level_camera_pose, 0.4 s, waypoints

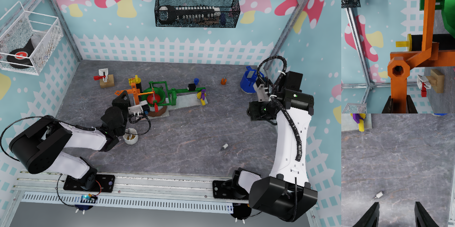R 325 615 420, -5 87 49, 100 0 10, 43. L -192 669 547, 2 2 100, -2 100 -2, 15. Camera 845, 1 83 56, 100 -1 0
R581654355495587549600500510043 L452667387502502600498600498015

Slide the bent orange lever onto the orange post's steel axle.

R581654355495587549600500510044 L451667388501503600498600497000
